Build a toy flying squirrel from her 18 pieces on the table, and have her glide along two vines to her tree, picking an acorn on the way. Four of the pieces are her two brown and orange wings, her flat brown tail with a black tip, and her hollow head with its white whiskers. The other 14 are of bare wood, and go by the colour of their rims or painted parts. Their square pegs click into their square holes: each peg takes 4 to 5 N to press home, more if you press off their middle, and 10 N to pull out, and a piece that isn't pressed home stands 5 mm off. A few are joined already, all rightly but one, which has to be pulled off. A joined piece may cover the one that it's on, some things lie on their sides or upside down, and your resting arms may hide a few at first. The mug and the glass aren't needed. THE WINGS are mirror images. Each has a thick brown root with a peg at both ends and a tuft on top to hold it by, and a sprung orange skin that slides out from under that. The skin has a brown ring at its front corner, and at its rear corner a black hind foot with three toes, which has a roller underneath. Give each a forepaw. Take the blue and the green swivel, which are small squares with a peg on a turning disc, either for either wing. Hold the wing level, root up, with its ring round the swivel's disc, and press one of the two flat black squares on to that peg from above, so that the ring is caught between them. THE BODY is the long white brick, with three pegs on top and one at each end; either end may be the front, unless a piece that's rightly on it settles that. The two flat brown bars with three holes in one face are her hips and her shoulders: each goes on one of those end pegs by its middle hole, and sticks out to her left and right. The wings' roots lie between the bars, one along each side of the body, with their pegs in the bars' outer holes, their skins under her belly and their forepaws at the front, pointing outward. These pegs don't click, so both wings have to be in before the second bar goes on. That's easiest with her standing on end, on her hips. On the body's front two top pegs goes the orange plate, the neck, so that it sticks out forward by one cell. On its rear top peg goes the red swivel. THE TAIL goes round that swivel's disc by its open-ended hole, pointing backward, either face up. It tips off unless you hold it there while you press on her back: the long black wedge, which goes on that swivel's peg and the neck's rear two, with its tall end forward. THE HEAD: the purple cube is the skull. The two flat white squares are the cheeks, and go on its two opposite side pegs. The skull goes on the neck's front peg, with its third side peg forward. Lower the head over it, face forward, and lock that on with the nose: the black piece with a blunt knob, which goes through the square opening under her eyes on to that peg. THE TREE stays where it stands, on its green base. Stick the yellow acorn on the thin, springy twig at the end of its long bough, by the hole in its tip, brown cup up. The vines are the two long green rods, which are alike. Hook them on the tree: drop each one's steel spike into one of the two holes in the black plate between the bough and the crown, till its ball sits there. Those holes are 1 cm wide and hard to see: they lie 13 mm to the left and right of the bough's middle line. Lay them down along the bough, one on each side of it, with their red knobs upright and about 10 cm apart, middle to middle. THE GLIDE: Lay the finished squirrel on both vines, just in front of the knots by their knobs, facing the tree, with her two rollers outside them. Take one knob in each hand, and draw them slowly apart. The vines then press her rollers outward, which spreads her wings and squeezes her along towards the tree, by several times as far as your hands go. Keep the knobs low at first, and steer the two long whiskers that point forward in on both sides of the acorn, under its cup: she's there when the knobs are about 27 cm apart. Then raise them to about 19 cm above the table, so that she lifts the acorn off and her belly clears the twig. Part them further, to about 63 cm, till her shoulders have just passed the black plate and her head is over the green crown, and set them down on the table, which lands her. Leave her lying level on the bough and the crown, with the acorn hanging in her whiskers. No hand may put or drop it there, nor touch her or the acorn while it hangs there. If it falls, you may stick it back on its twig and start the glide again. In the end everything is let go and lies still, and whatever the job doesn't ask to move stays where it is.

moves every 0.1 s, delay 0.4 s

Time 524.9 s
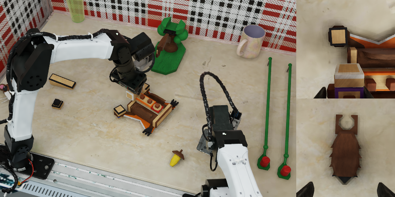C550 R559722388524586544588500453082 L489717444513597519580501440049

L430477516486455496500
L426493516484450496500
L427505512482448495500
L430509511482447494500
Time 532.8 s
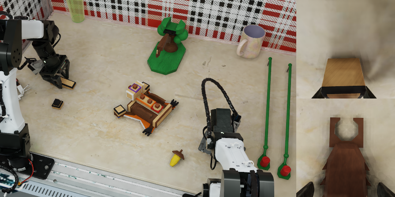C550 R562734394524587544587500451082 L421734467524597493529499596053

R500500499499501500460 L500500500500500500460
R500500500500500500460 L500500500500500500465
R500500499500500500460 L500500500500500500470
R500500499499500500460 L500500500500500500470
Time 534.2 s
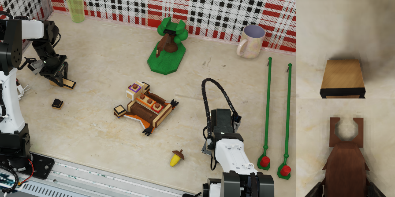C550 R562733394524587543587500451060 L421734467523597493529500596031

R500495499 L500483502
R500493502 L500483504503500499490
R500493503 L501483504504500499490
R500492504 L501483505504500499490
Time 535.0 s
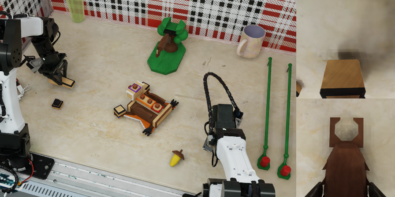C550 R562729393524587543587500451060 L420731466523597490529503596031

R500492504 L501484505504500499490
R500493504 L501485505504500499490
R500496502 L500489503
L500496501
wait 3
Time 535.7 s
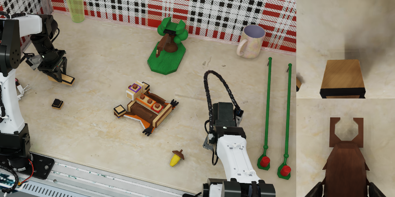C550 R562727394524587544587500451060 L421728467523597494529500596031

R495496504500495500490 L505496498
R490493507500490500490 L510493495500501499490
R478483515500477500490 L525482489500503499490
R467477520500465499490 L537471485500504499490
R455473526499453499490 L547462481500505499490
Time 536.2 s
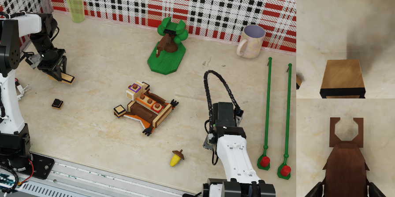C550 R562727394524587543587500451060 L421727467523597494529499596031

R449473527499446499490 L550459479499505499490
R446478527498442499490 L550460475498504499490
R444482525499440500490 L549461473496503499490
R442488524499439500490 L549464472496503500490
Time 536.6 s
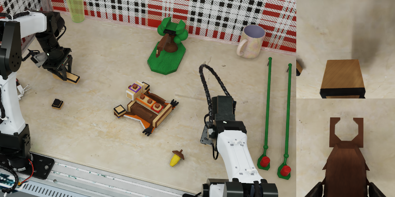C550 R557721399515586549596500471060 L429722464523597493533499594031

R442490524500438501490 L549465472496502500490
R445495521501442501490 L550472472496503500490
R449500517501446502490 L551479471495503500490
R463508506501462502490 L553491472494503501490
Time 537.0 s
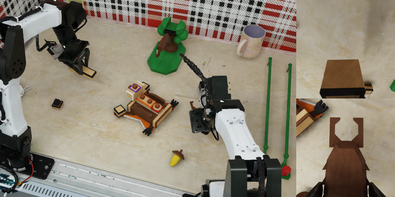C550 R543713409490587548597499523060 L446709459523597493542497591031

R475513499500476502490 L556499473493503502490
R486511494500487502490 L558505474493503502490
R489508495499492502490 L560507474494504502490
R491509494498495502490 L560508474495504501490
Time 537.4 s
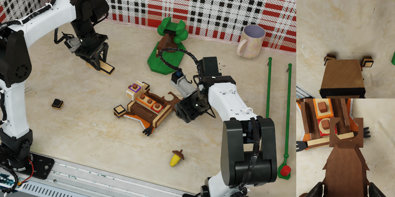C550 R529711418467587537572498569060 L464696450525597493549494587031

R492509494497496502490 L561509474496504502490
R492508494497497503490 L551515478496503502490
R492508494497497503490 L540520483496502502490
R492508494497497503490 L520525490496500503490
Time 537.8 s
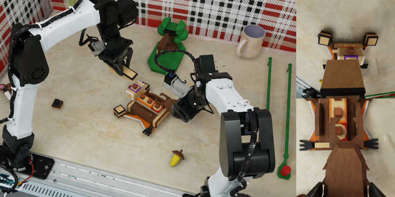C550 R526712419463587534563497578060 L484694442524597489556496583031

R492508494497497502490 L509525497496499503490
R493508494497498502490 L503520502497498502490
R493508494497498502490 L503518502498498501490
R493508494497498502490 L504515503
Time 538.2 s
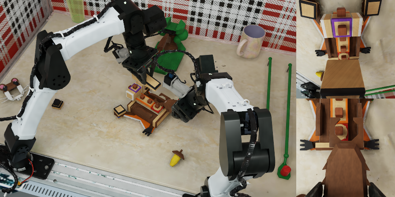C550 R526712419463587533562497578060 L501696434523596486561496579031

R493508494497498502490 L504511503
R493508494497498502490 L504508503
R494508494497498502490 L504508502
R496507496498499502490 L503508502
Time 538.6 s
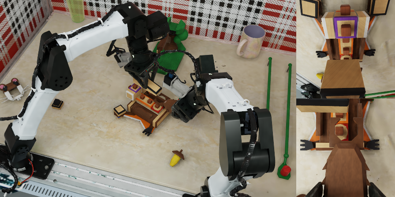C550 R526712419462586533562497579060 L501699433521597485561500579031

R497503498 L503507502
R498501499 L502507502
L502507502
R499501499 L502507502
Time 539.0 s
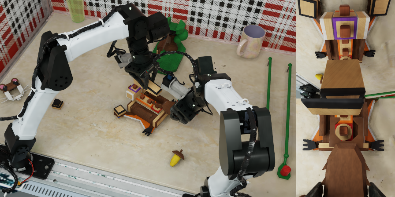C550 R524714418461587531561499579060 L502700433521597485560499580031

R499501499 L502507502
R499501499 L502507502
R499501498 L502507501
R499501498 L502506501
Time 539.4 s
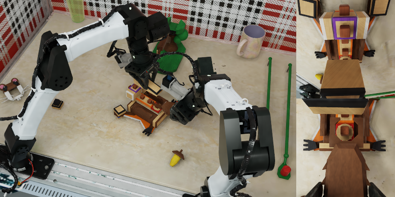C550 R524714418461586531560499580060 L502700433521597485560499580031

R499501498 L502504501
L501503501
L501503501
L501503501
L501503501
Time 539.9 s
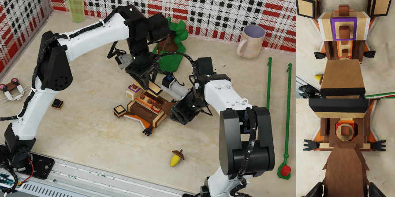C550 R524714418460586531560499580060 L502701433521597485560499580031

L501503501
L500503501
L501503501
L501503501
L500503501
R500500501 L501503501
R500501501 L501503501
R499503501 L501503501
R499506501 L500503501
R499508501 L501503501
R499510501 L500503501
R499509502 L500503501
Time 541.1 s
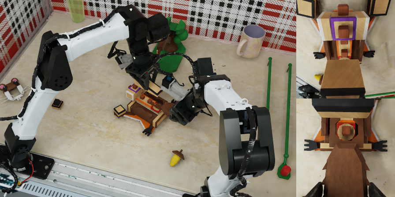C550 R524715418460586531560500580060 L502701433521597485560499580031

R500510502 L500503501
R500510503 L500503501
R501509502 L500503501
R501508502 L500503501
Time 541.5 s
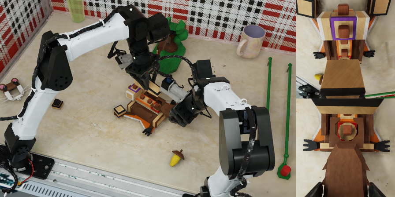C550 R523716417460586531560499580060 L502701433522596485560499580031

R501506502 L500503501
R501505502 L500503500
R501504501 L500503500
R501504501 L500503500
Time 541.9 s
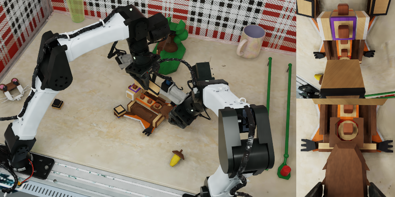C550 R523719417460586531560499580060 L502701433522596485560499580031

R501504501 L500502500
R501504500 L500502500
R501504500 L500503500
R501504500 L500503500
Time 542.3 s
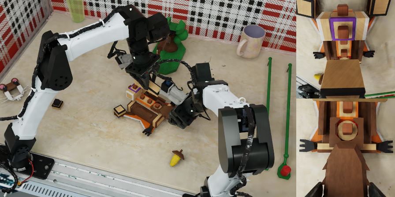C550 R523719418460586531560499580060 L502701434522596485560499580031

R501503500 L500502500
R501503501 L500503500
R501503501 L500503500
R501502501 L500503500
R501502501 L500503500
L500503500
L500503500
L500503500
L500502500
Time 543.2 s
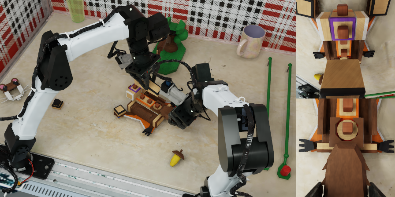C550 R523720418460586531560499580060 L502701434522596485560499580031

L500502500
L500502500
hold
hold
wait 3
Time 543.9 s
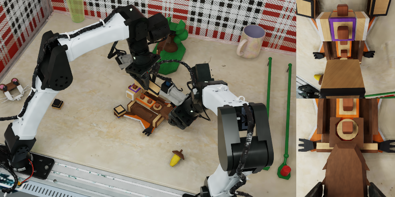C550 R523720418460586530560500580060 L502701434522596484560499580031

R500501501
R500502502
R500503502
R500503502
R500503501
R501502500
R501502500
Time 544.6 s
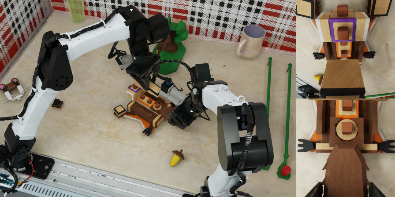C550 R523721418460586531560500580060 L502702434521596484560500580031

R500502500
R500502500
R501502500
R501502500
R500503500
R500502500
R500502500
R501502500
R501502500
R500502500
R500502500
R500502500
R501502500
R501502500
R500502500
R500502500
R501502500
R501502500
R500502500
R500502500
R501502500
R501502500
R500502500
R500502500
R500502500
R500502500
R500502500
R500502500
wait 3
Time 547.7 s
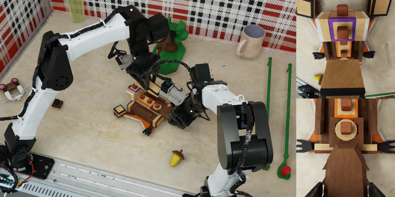C550 R523721418460586531560500580060 L503702434522596484560500580031

hold
L501502499499500499490
R500500500 L501504499
L503511498496500496490
L504517497495500494490
L505519496494500491490
L507511497496500489490
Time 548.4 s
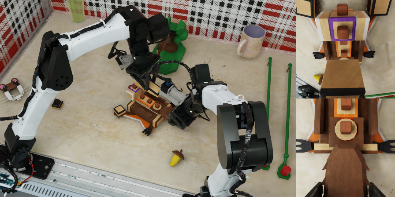C550 R523721418460586531560500580060 L503702434522596484560500580031

L510498498499500487490
L509501499499501490490
L509504499499501492490
L508507499499502493490
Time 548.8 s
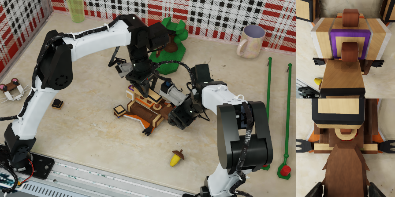C550 R523721418460586531560500580060 L502710433522595478559505581031

L507511499500502494490
L507514500500502495490
L507514500500502496490
L506515500500502497490
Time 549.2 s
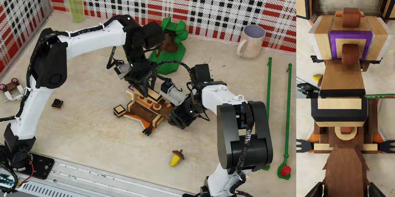C550 R523721418460586531560500580060 L502710433528593477558503582031

L506516500500502498490
L506517500500502498490
L506517500
L503514499
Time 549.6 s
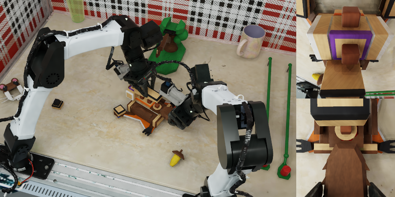C550 R523721418460586531560500580060 L502709433531592477558501582031

L501508498
L500506498
L500506497
L500505497
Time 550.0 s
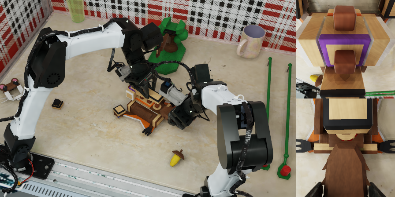C550 R523721419460586531560499580060 L503712433532592477558500582031

L500505497
L500505497
L500505497
L500505497
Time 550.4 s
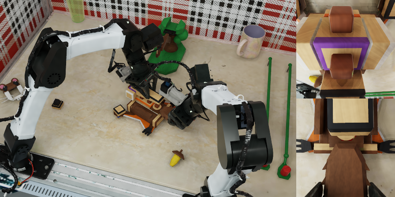C550 R523721419460586531560499580060 L504713434533592477558500582031

L500505497
L500504497
L500503498
L500501498
hold
L500501498
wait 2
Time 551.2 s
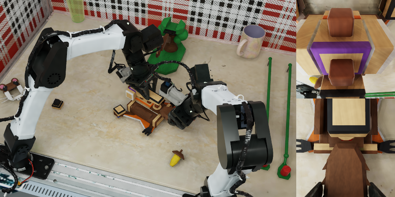C550 R523721419460586531560499580060 L504713434533592476558500581031

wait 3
L500498499
R500500500 L500496499
L502493498
L503490497
L502490498
L502493499
L501498500
L501501500
L500504501
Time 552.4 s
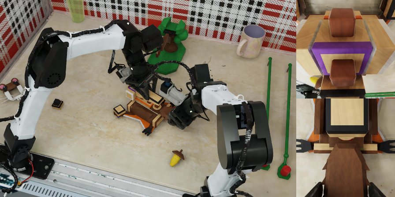C550 R523721418460586531560499580060 L504713433532591476559500581031

L500505501
L500505501
L501503502
L501501502
hold
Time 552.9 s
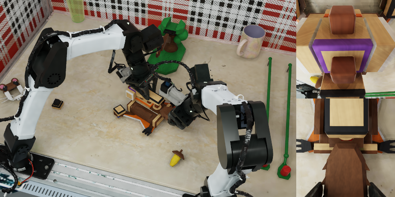C550 R523721418460586531560500580060 L503714433532592476559501581031

hold
hold
hold
L502501501
